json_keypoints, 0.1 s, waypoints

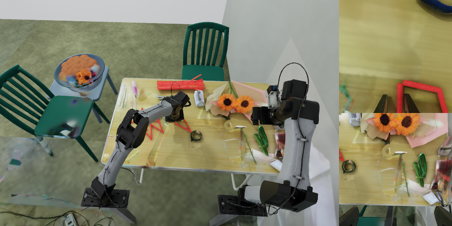R 273 -353 317, 46 1 -89, 1 -100 0, 92. L 450 10 17, 34 -3 -94, 15 -99 8, 22. Camera -185 1 985, 57 3 -82, 5 -100 -1
{"right": {"points": [217.3, -354.2, 423.8, 271.8, -297.0, 317.5, 273.5, -409.2, 317.2]}, "left": {"points": [409.3, 13.5, 130.2, 452.8, -10.5, 19.0, 446.7, 30.5, 15.6]}}

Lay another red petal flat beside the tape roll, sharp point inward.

{"right": {"points": [217.3, -354.2, 423.9, 271.8, -297.0, 317.6, 273.5, -409.2, 317.3]}, "left": {"points": [417.7, 12.7, 162.7, 461.8, -11.7, 51.7, 455.4, 30.1, 48.1]}}
